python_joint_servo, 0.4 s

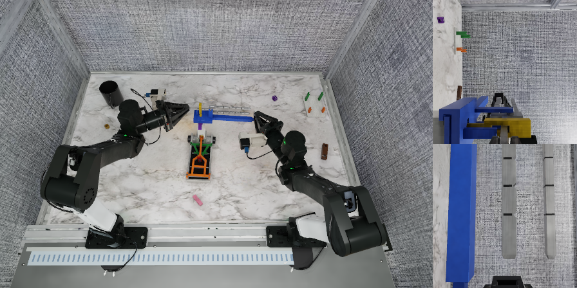R joints 14 73 22 50 -13 -89, 359 -173 208, 89 46 -2, 3 -1 100, 21. L joints -14 95 45 49 50 -88, 380 72 225, 42 -91 -1, -1 -2 100, 8. Camera -144 -15 923, 48 -2 -87, -1 -100 2
right.servo_j([0.249, 1.280, 0.379, 0.880, -0.235, -1.547])
right.gripper.move(0.021)
left.servo_j([-0.249, 1.660, 0.782, 0.853, 0.874, -1.539])
left.gripper.move(0.008)

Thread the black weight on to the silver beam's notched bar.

right.servo_j([0.281, 1.296, 0.387, 0.913, -0.189, -1.554])
right.gripper.move(0.000)
